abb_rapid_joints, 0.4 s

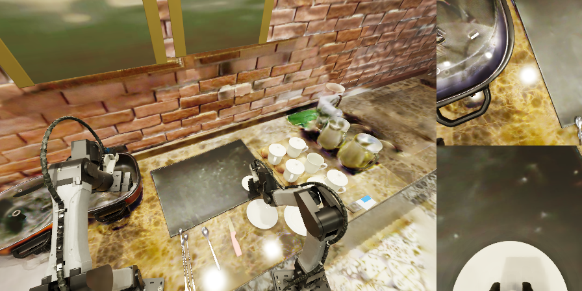R joints 16 106 46 21 1 0, 442 -190 51, 76 19 -62, 26 -97 2, 16. L joints 14 78 97 -85 6 11, 272 359 308, 43 0 -90, 3 -100 1, 93. Camera -109 25 900, 69 -4 -72, -4 -100 1
T_ROB_R: MoveAbsJ [15.6,106.1,46.4,21.1,1.2,-0.5], vmax, fine, tool0;
T_ROB_R: g_MoveTo 16.4;
T_ROB_L: MoveAbsJ [13.6,77.6,97.3,-84.8,5.8,10.7], vmax, fine, tool0;
T_ROB_L: g_MoveTo 93.2;

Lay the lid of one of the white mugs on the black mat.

T_ROB_R: MoveAbsJ [15.8,106.5,46.2,21.0,1.5,-0.5], vmax, fine, tool0;
T_ROB_R: g_MoveTo 36.0;
